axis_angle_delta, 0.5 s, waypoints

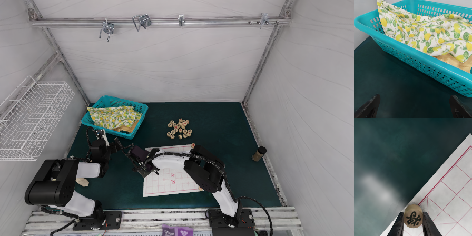R 235 107 26, 26 27 -93, 71 -70 0, 25. L 376 330 79, 88 21 -42, 24 -97 1, 93. Camera -127 -52 872, 64 -1 -77, -2 -100 0

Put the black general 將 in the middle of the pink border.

right position: 0.0 0.0 -0.2; rotation: -0.88 0.47 0.00 0.3; gripper: 4.1
left position: 0.0 0.0 0.0
